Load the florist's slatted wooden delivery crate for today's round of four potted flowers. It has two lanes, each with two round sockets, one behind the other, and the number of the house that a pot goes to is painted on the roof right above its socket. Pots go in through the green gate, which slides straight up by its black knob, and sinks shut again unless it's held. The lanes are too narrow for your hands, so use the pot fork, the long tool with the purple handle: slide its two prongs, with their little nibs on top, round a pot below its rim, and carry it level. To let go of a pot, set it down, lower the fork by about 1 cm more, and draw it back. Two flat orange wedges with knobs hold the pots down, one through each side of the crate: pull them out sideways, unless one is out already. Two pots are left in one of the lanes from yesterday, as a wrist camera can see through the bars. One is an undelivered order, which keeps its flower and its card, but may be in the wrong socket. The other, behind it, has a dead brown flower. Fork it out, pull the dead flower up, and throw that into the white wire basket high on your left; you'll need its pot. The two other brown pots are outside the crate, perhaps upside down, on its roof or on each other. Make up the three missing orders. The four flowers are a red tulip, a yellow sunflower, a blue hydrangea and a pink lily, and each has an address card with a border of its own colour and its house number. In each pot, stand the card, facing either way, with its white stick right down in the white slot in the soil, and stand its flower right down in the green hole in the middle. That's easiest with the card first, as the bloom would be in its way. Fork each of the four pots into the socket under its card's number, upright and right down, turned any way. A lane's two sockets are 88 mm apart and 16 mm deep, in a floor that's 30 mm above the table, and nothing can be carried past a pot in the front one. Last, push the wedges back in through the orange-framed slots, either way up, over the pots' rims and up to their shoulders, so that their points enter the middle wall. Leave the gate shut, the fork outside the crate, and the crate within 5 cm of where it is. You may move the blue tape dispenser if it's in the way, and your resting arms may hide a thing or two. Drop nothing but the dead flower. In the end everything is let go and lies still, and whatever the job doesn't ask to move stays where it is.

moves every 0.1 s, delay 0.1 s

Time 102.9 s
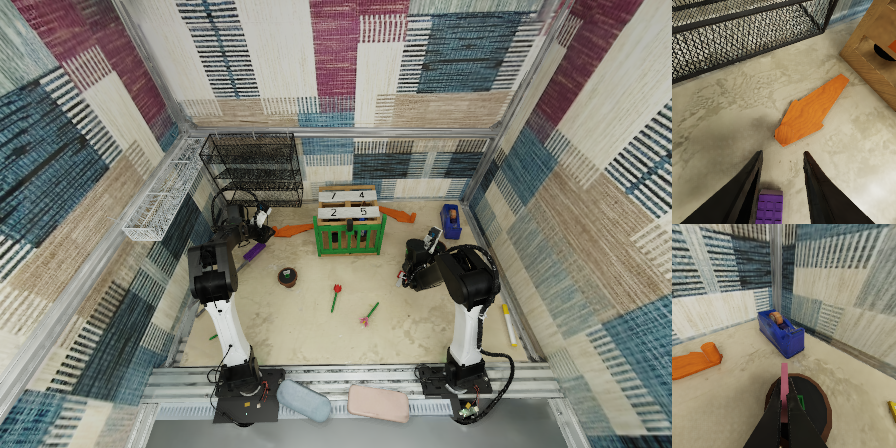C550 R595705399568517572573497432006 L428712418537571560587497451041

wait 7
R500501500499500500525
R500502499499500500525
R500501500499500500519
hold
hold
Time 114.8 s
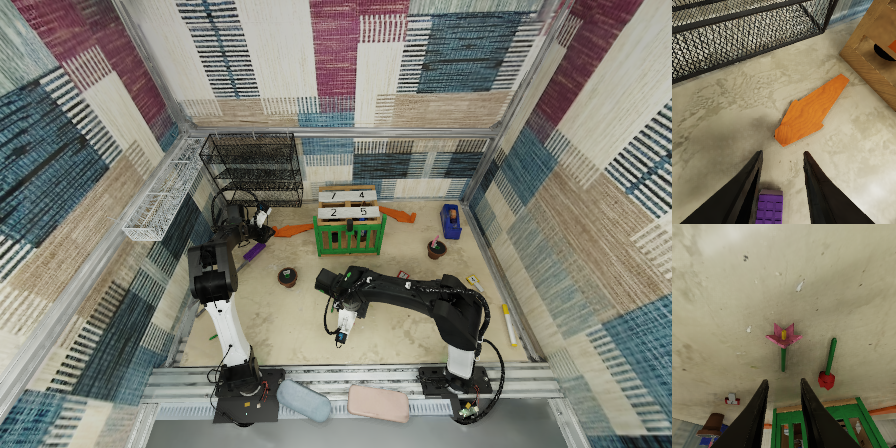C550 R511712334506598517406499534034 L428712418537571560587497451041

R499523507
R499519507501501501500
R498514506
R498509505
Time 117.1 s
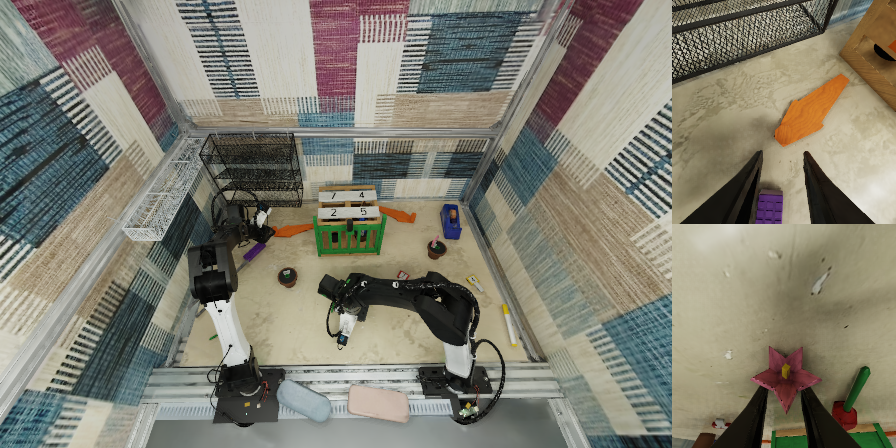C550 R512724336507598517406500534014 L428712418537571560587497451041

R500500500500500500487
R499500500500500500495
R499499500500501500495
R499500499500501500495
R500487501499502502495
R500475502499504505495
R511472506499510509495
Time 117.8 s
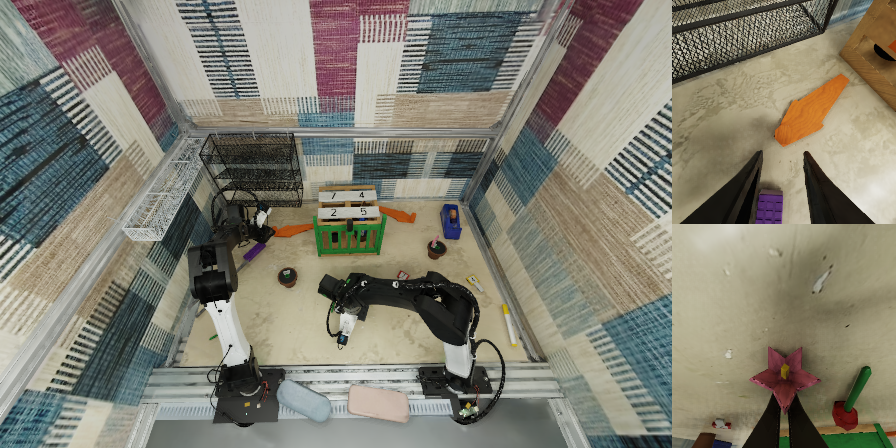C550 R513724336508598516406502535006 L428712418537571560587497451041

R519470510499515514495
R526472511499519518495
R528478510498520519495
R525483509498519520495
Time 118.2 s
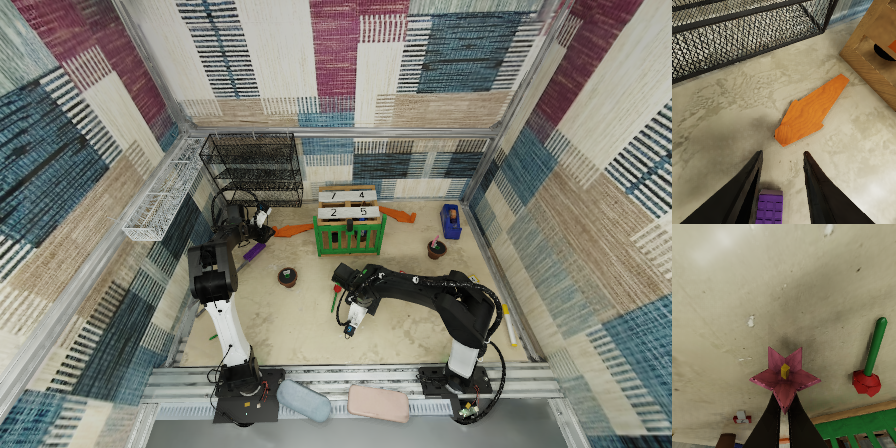C550 R524718340500599514414493551006 L428712418537571560587497451041

R522484510499519520495
R520482511500519521495
R519481512500519522495
R519481513500519522495
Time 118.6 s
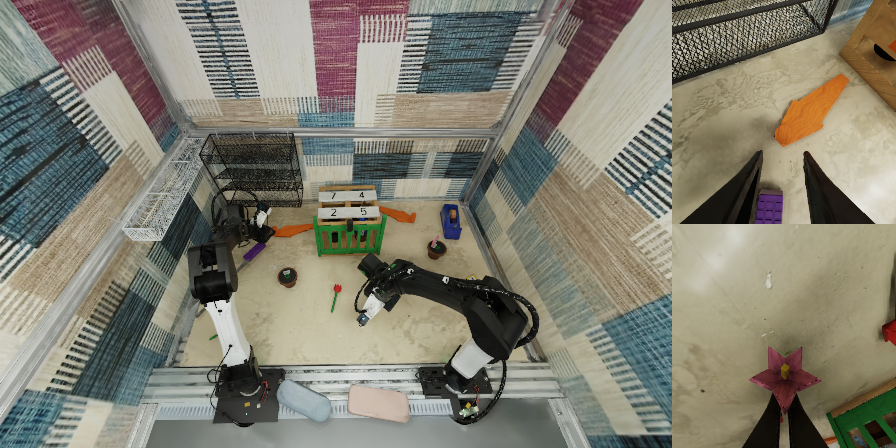C550 R535716343489599513429483568006 L428712418537571560587497451041

R519482513500519522495
R519482513500518521495
R519482512501518521495
R519481513501518522495
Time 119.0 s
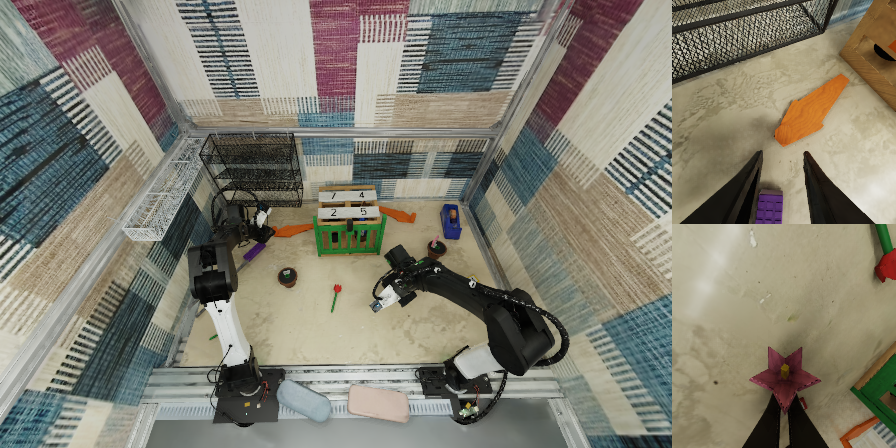C550 R546713347477596515449475582006 L428712418537571560587497451041

R519481513501518522495
R519480514502517522495
R518480514502517521495
R519480513502517521495
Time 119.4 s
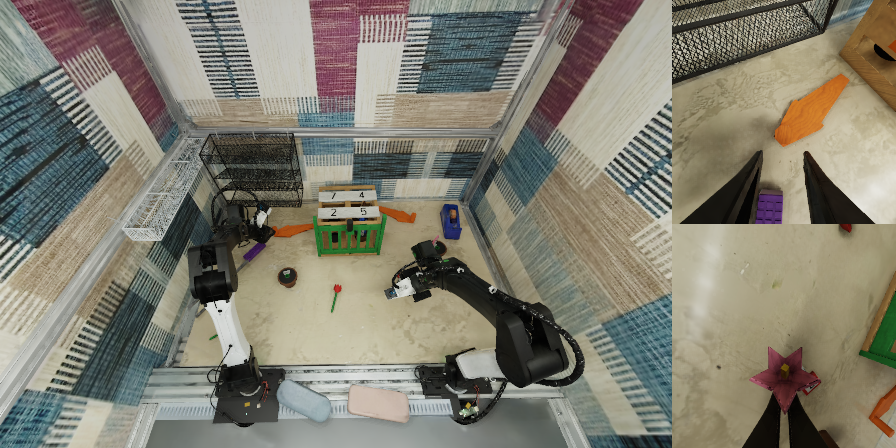C550 R557711350466592521473469591006 L428712418537571560587497451041

R519480514502517521495
R520480514503517521495
R520480515503517521495
R520479515503517521495
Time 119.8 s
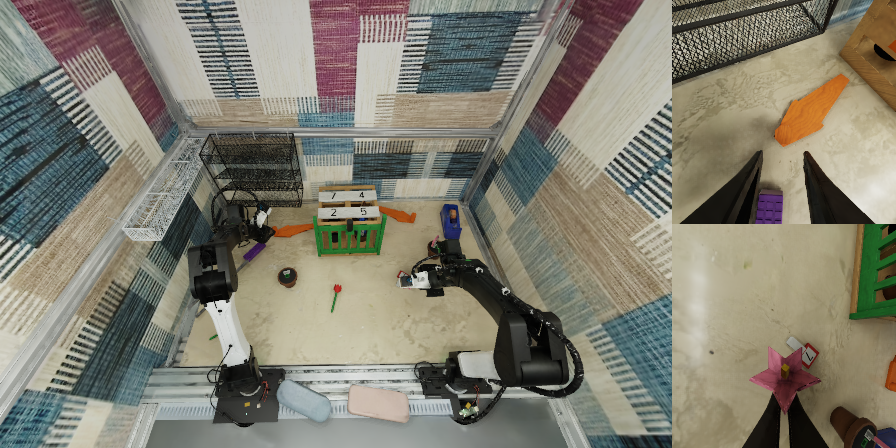C550 R568708354457586528499469595006 L428712418537571560587497451041

R521478516503518521495
R521479517503518520495
R522479518503518520495
R523479520503518520495
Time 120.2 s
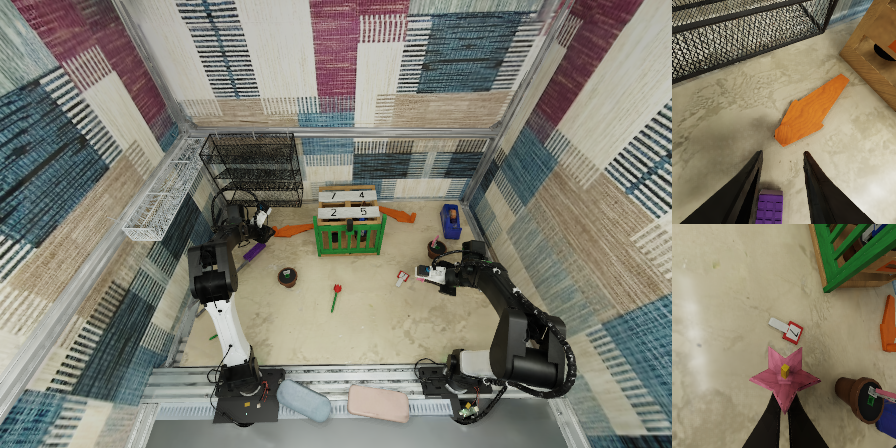C550 R578706357451579537525472593006 L428712418537571560587497451041

R525476522504518519495
R526474524505518519495
R526473524505518519495
R527474524505519519495
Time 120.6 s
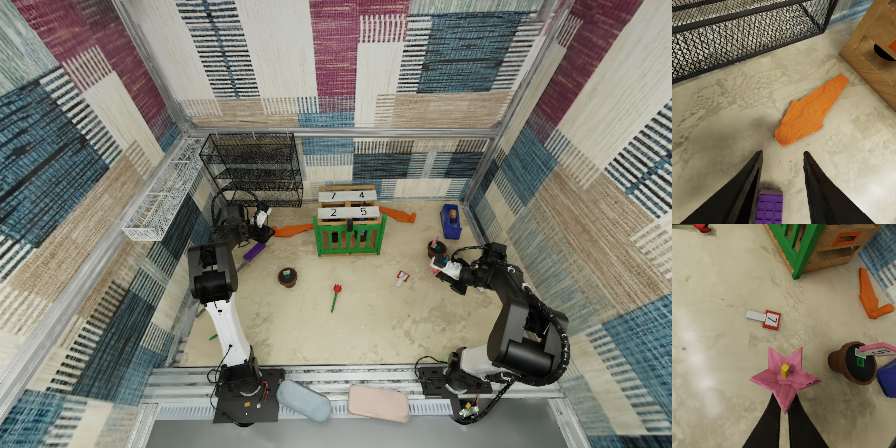C550 R588704361449572547549479585006 L428712418537571560587497451041

R528474524505519518495
R529474524505519518495
R528474523505518517495
R519476519506513514495
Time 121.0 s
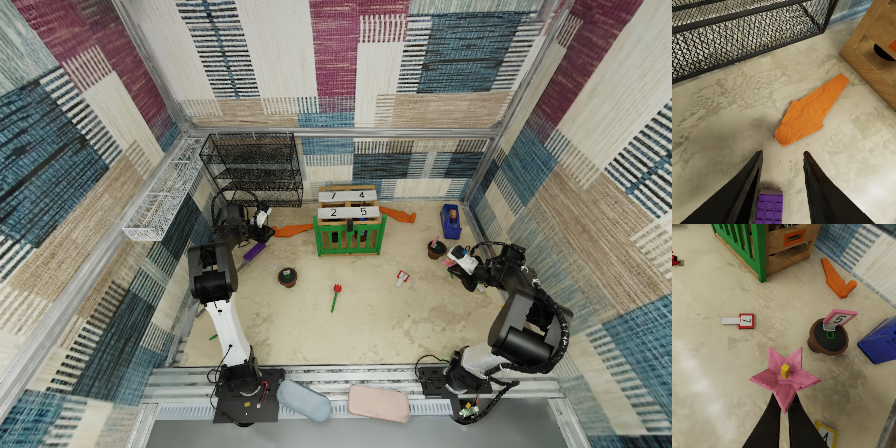C550 R599701366450565558569489571006 L428712418537571560587497451041

R516477517506510511495
R514478516506509510495
R515479516506509509495
R514480515506507508495
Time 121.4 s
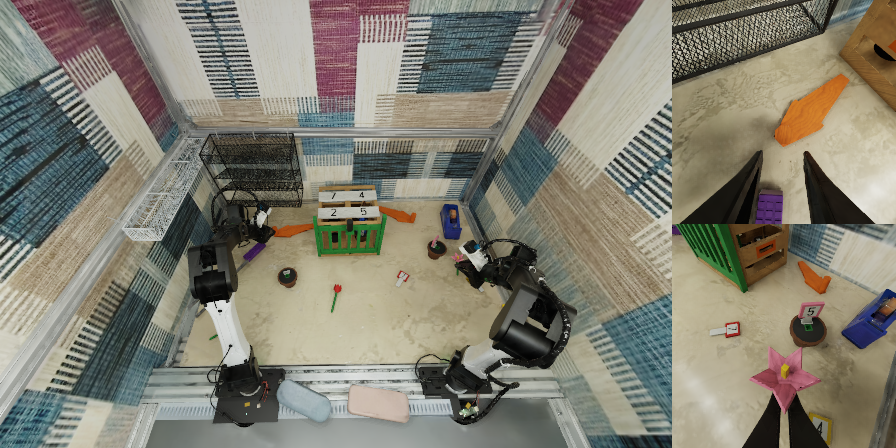C550 R604699368452561563578496563006 L428712418537571560587497451041

R510481514506505506495
R509481513506504505495
R508481512506504504495
R509482511506504504495
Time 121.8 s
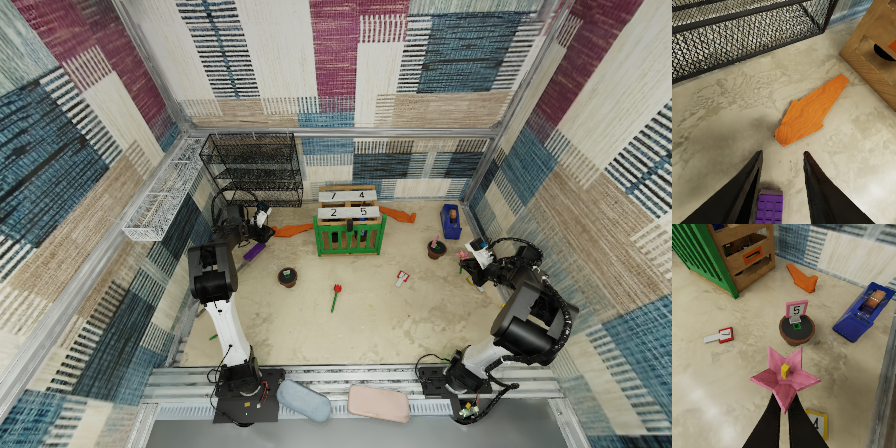C550 R607699370453559566582500558006 L428712418537571560587497451041

R510482511506504504495
R509482511506503504495
R506483510507502503495
R503483510507500502495
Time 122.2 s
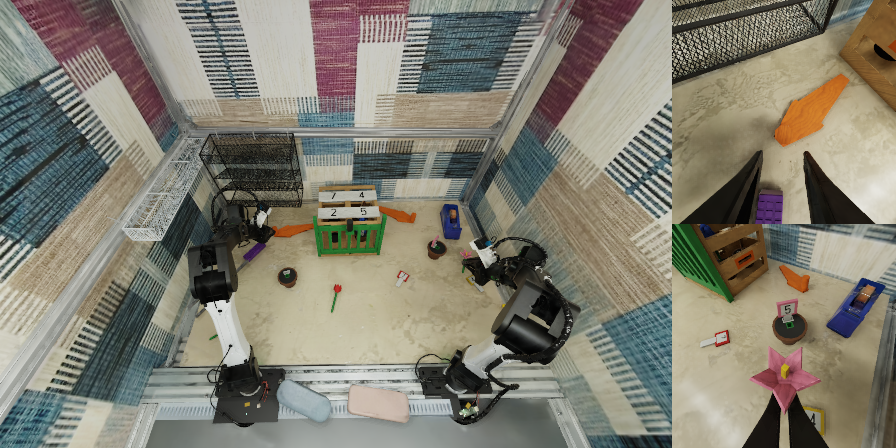C550 R610698370454558568584503554006 L428712418537571560587497451041

R501483509507500501495
R500484508506499501495
R500484508506499500495
R500484508506499500495
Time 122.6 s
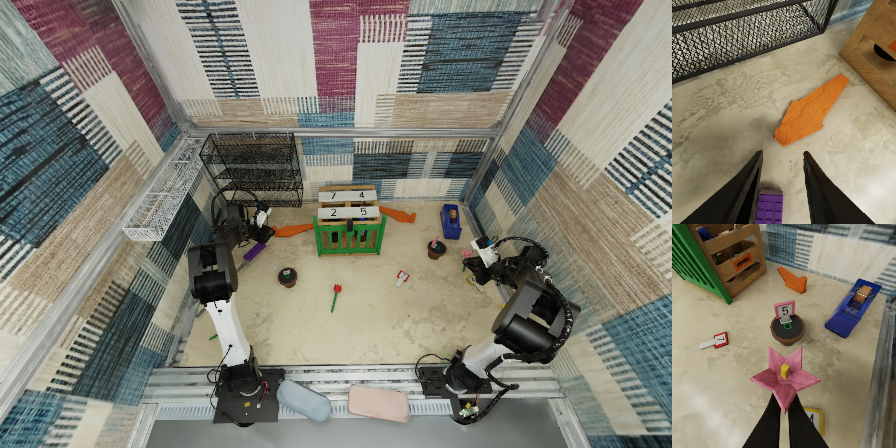C550 R610698371454557568584503554006 L428712418537571560587497451041

R500486507506499500495
R499489505505499500495
R499492503503499500495
R499495501
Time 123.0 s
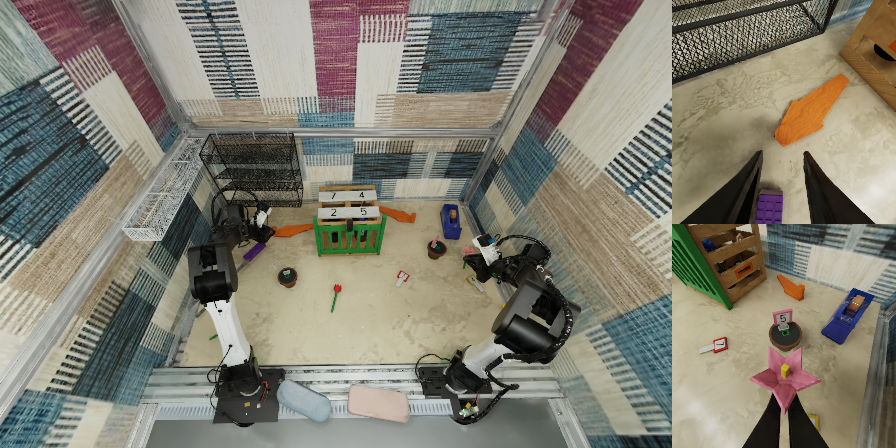C550 R610695372453554570584502554006 L428712418537571560587497451041

R500496500
R500498499
hold
hold
hold
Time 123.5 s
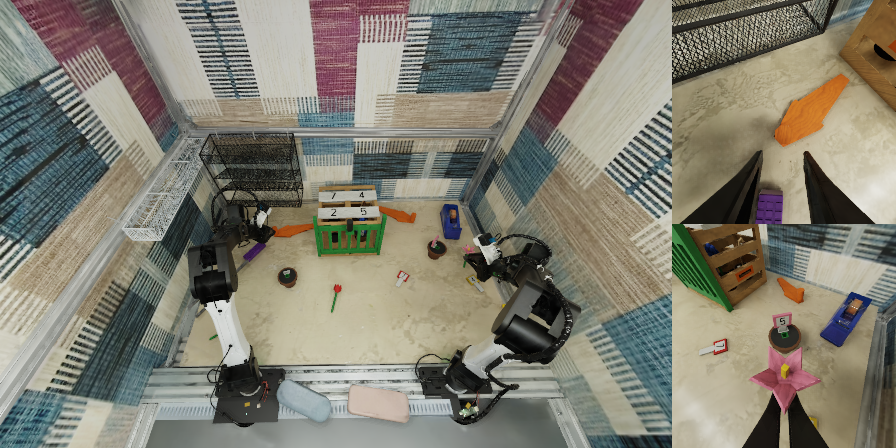C550 R610694373453553571584501554006 L428712418537571560587497451041

hold
hold
hold
hold
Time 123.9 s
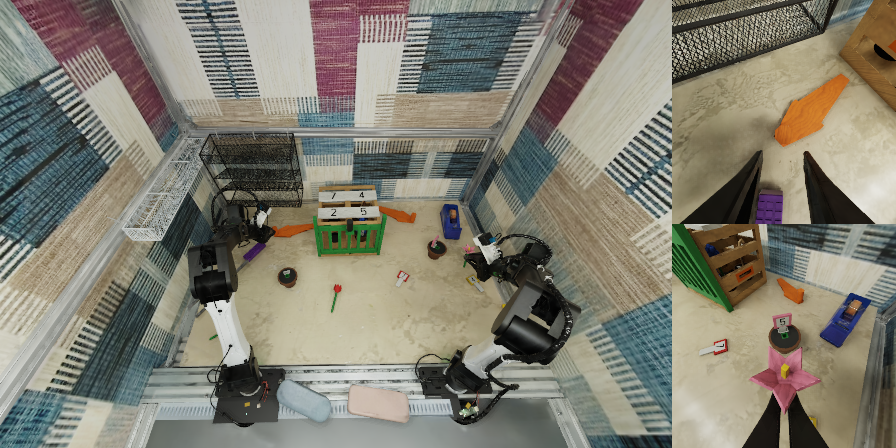C550 R610694373453553571584501554006 L428712418537571560587497451041

hold
hold
R497494513506501501495
R495487525511501503495
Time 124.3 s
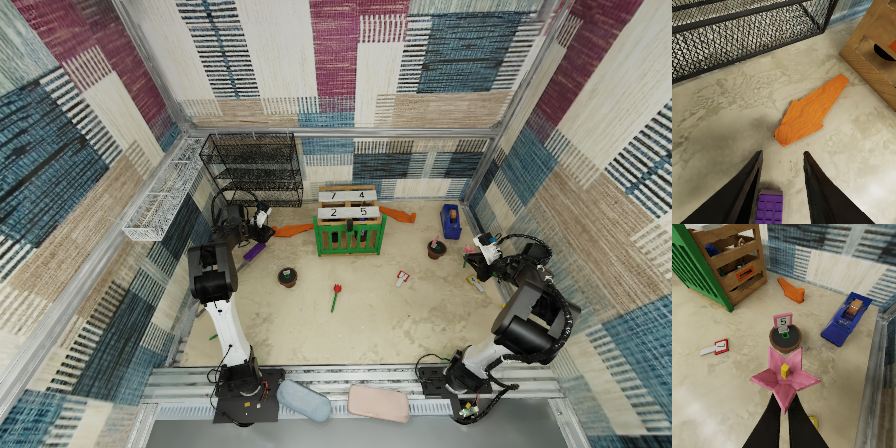C550 R610694373454553571584501554006 L428712418537571560587497451041

R487486535515501506495
R478490538516499509495
R476501536513499509495
R480507534510500507495
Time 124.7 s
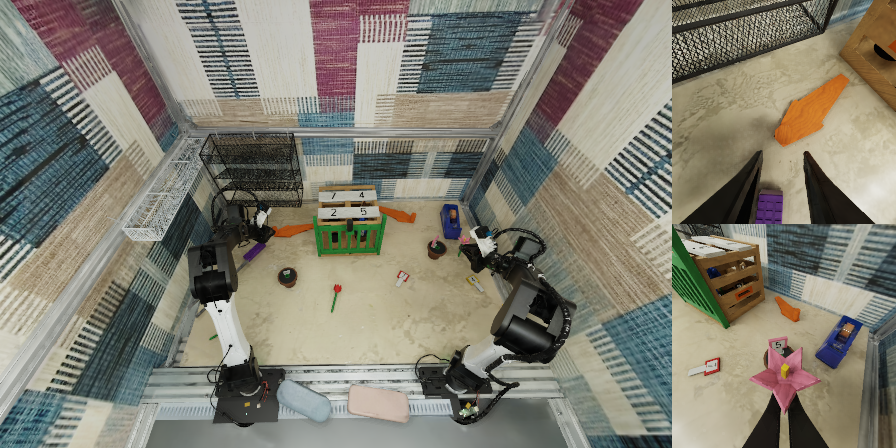C550 R604689383450540577583496555006 L428712418537571560587497451041

R489510525506502505495
R491511520504502503495
R494512517503503502495
R494517516501503501495
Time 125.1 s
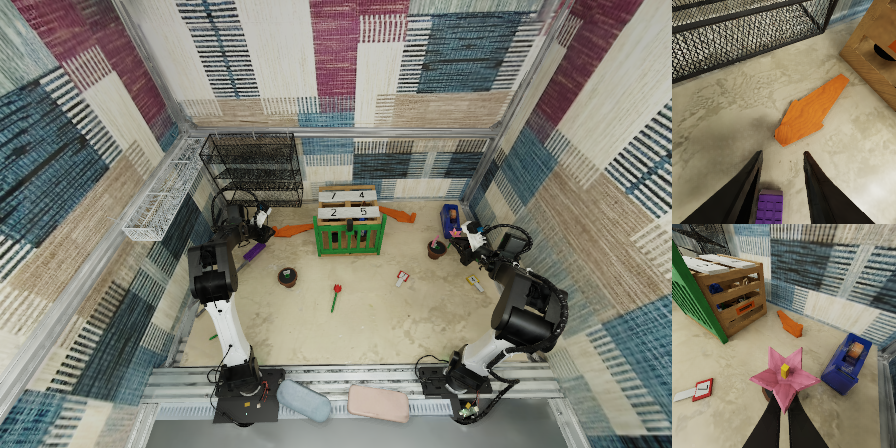C550 R600689390448532579582494557006 L428712418537571560587497451041

R496519512499503501495
R498519509499504500495
R498518508499504500495
R497519507498503500495
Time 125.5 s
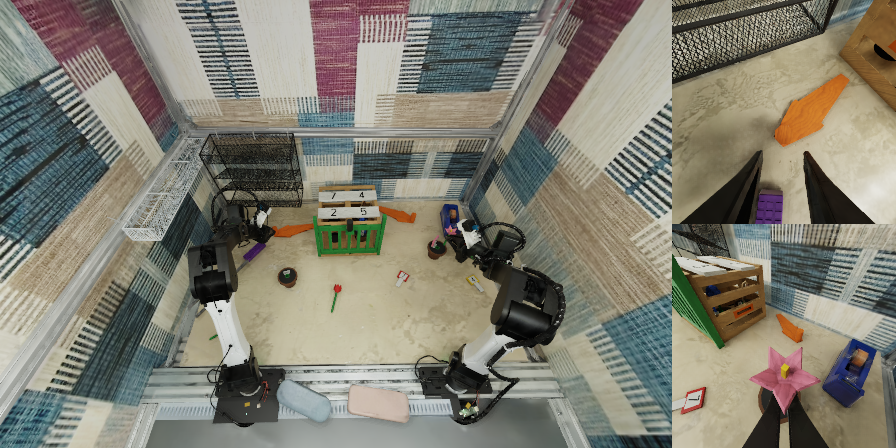C550 R598691393448531579582493557006 L428712418537571560587497451041

R496521507497503501495
R497521506497503501495
R497520506497503501495
R499519505498503501495
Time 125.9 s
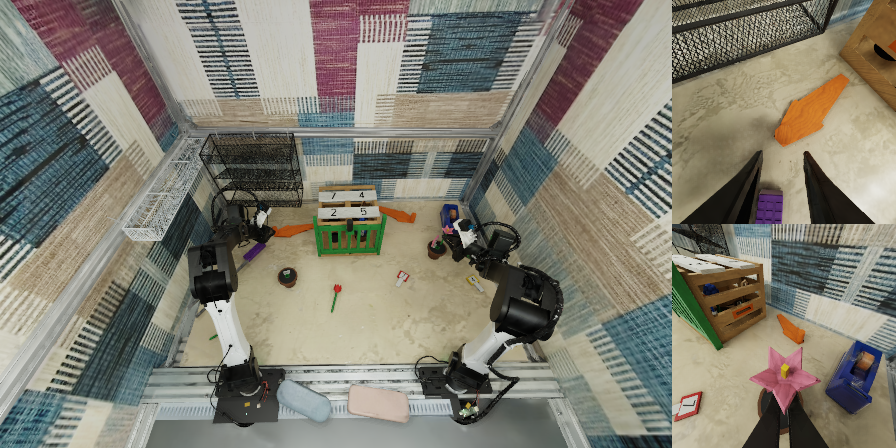C550 R596693395447531579582494557006 L428712418537571560587497451041

R501517503498503500495
R502516502498503500495
R502515501497503500495
R502515501497503500495
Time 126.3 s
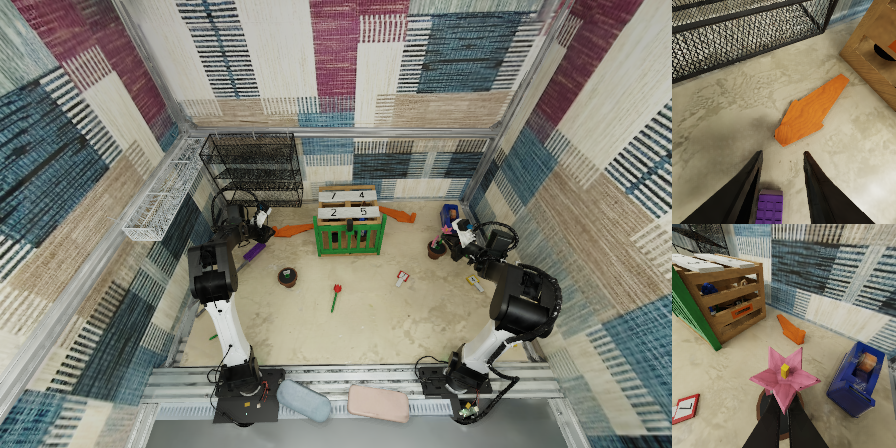C550 R596693395447531579582494557006 L428712418537571560587497451041

R501516501497503500495
R501514500497502501495
R500510500
R501503500
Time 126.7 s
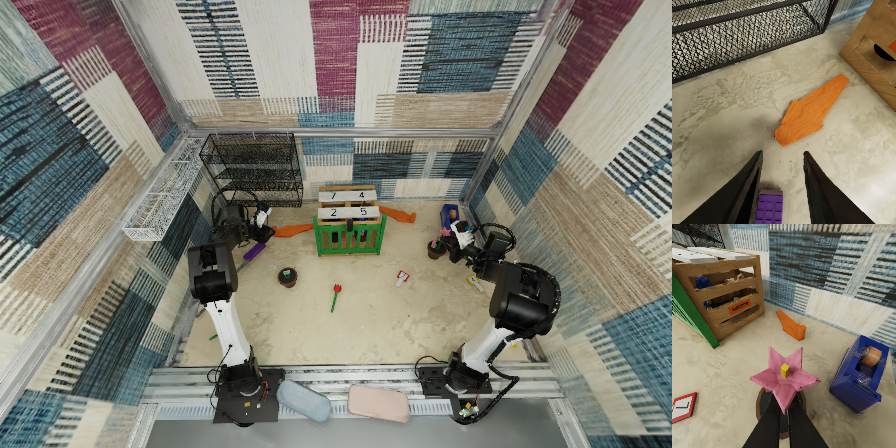C550 R596697395449533579583496556006 L428712418537571560587497451041

hold
hold
hold
R499499499
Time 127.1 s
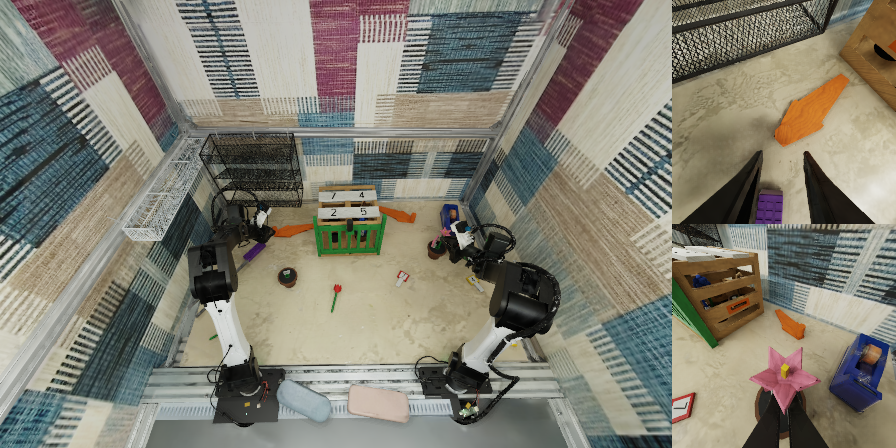C550 R596697395449533580583496555006 L428712418537571560587497451041

R498499499
R498499499
R498498499
R498497499
R498497500
R499497500
R500496500
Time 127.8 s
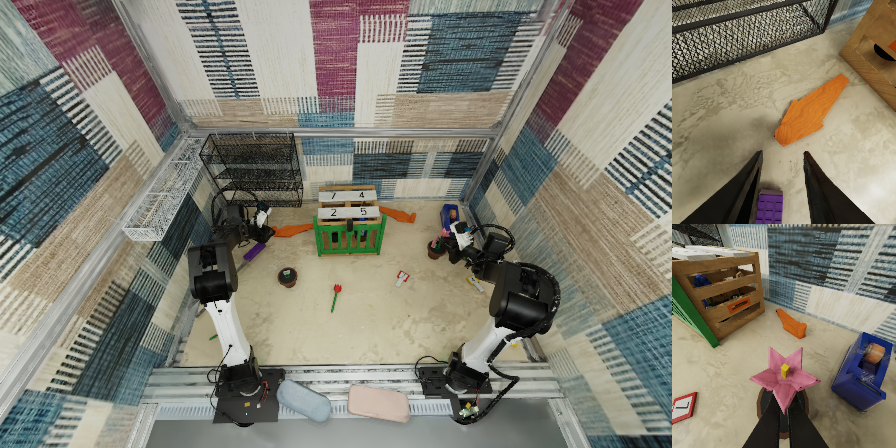C550 R595698395449533579583497555006 L428712418537571560587497451041

R500497500
R500497500
R500497500
R500497500
R500497500
R500497500
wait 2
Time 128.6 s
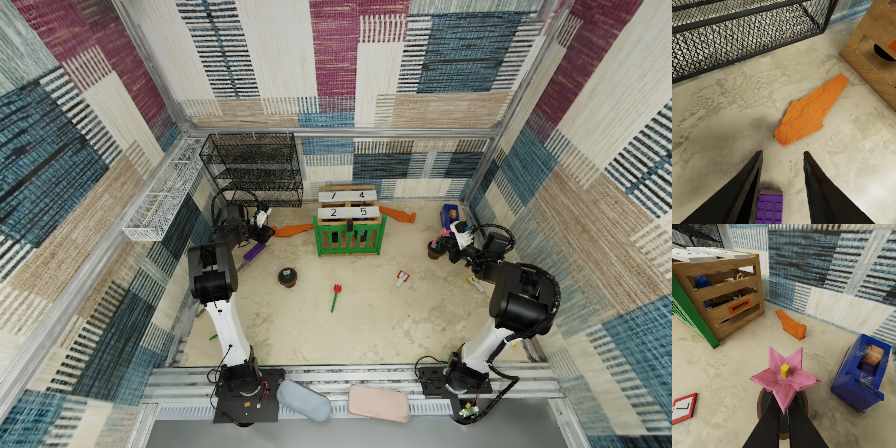C550 R595697395449533579583496555006 L428712418537571560587497451041

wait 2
R500505500
R500509500498500501495
R500514500497500501495
R500518499496500502495
R500517499496500502495
R500520499495500502495
R500521500495500502495
R500521500495500502495
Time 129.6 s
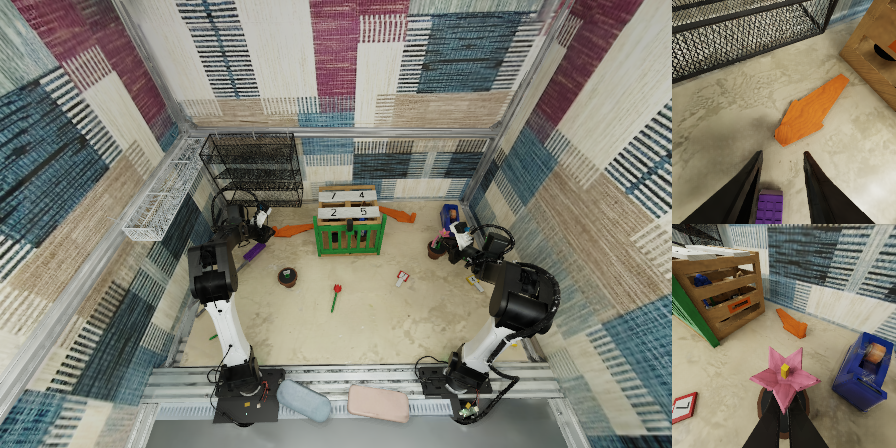C550 R595698395449533579583497555006 L428712418537571560587497451041

R500522500494500502495
R500521499495500502495
R500522499495500502495
R500520499495500502495
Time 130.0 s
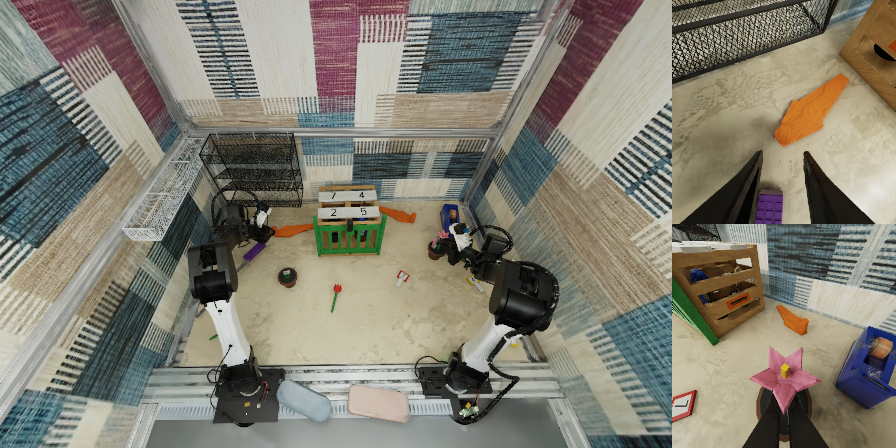C550 R595701395448535578583499555006 L428712418537571560587497451041

R500516499496500502495
R500514499497500501495
R500513499497500501495
R500513499497500501495
R500513499497500501495
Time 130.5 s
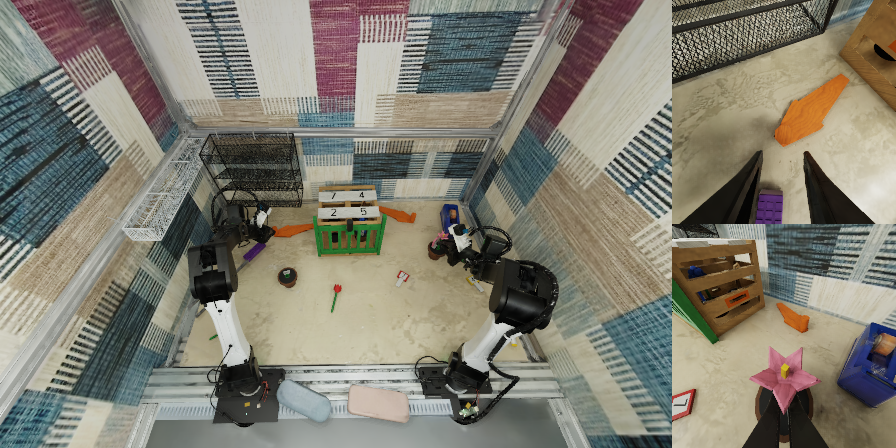C550 R595702395448536578583500555006 L428712418537571560587497451041

R500511499
R499507500
R499504499
R500504499
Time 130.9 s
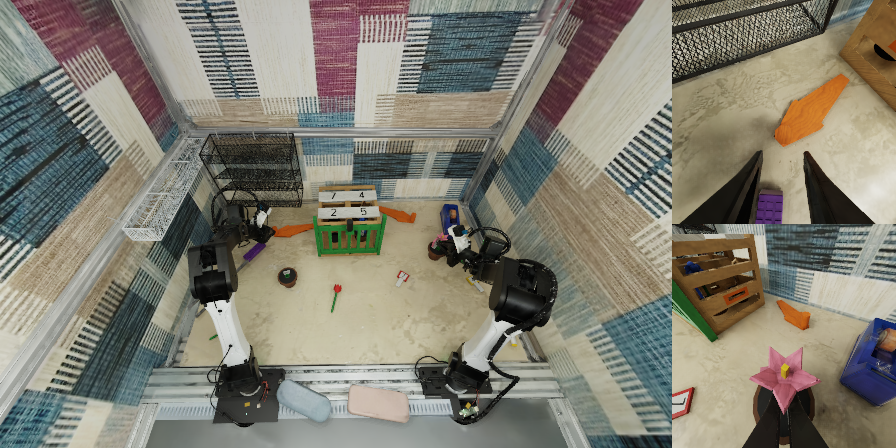C550 R596704395448536578583501555006 L428712418537571560587497451041

R499504499
R499504499
R499504499
R500504499
R500504499
R499504499
R500504499
R500504499
R500504499498500501525
R500504499498500501525
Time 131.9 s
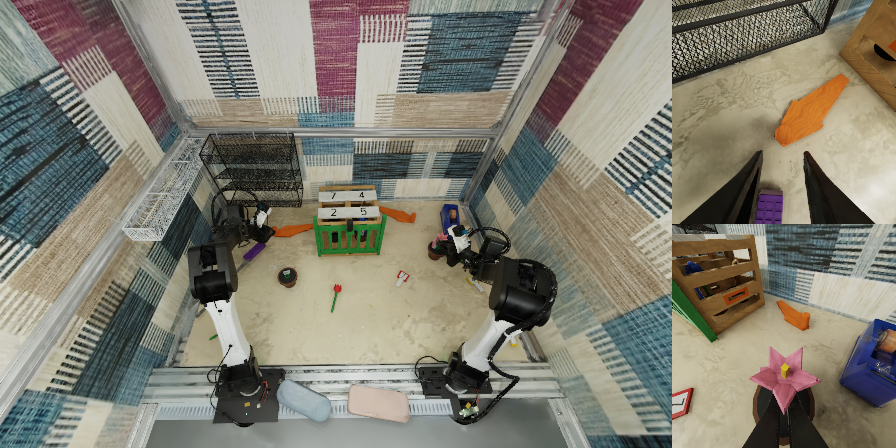C550 R595705395448536577583501555012 L428712418537571560587497451041

R500502499499500501518
R500491501
R501486503505499498500
R501486504505499498500
